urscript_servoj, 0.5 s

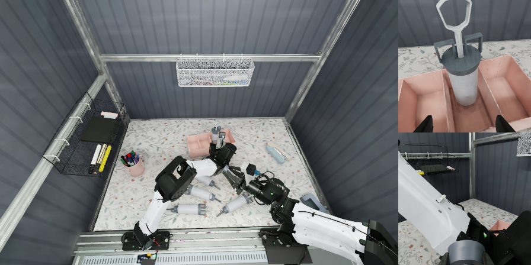R joints 51 49 17 36 -3 1, 205 -50 259, 61 79 7, 79 -61 -2, 31. L joints -49 128 83 15 -47 -17, 457 -43 112, 94 2 -34, -1 -100 -8, 59. Camera -127 74 900, 64 -1 -77, -2 -100 0
servoj([0.8844, 0.8508, 0.2920, 0.6242, -0.0456, 0.0147]) # right
rq_move(170) # right
servoj([-0.8556, 2.2319, 1.4435, 0.2636, -0.8195, -0.3048]) # left
rq_move(94) # left

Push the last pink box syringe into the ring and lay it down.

servoj([0.8996, 0.8723, 0.3092, 0.6159, 0.0019, 0.0046]) # right
rq_move(201) # right
servoj([-0.8308, 2.2996, 1.4787, 0.3323, -0.8152, -0.3362]) # left
rq_move(91) # left
